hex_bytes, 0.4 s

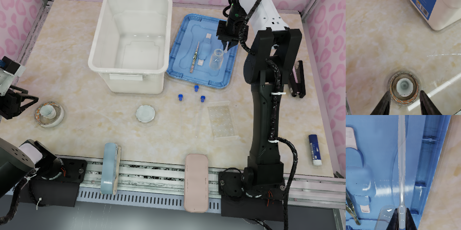R 201 644 565, -2 100 0, 97 2 -23, 10. L -418 568 314, 35 77 53, 84 -1 -54, 41. Camera 704, 0 91 41, 100 0 0

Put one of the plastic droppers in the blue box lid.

7CA80396B7F27D07FAFFF800800800800800800931
